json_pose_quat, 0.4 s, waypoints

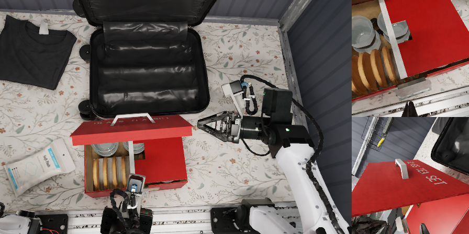R 227 -148 242, 15 97 -19, 47 -24 -85, 29. L 55 22 193, 67 -15 -73, -22 -98 -1, 0. Camera 1 7 886, 35 -13 -93, -4 -99 12
{"right": {"position": [0.227, -0.148, 0.242], "rotation": [0.600, -0.758, -0.142, -0.211], "gripper": 0.029}, "left": {"position": [0.055, 0.022, 0.193], "rotation": [0.039, 0.924, -0.105, 0.366], "gripper": 0.000}}

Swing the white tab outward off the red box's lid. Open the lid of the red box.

{"right": {"position": [0.208, -0.118, 0.252], "rotation": [0.616, -0.739, -0.090, -0.257], "gripper": 0.030}, "left": {"position": [0.061, 0.022, 0.191], "rotation": [0.055, 0.918, -0.133, 0.369]}}
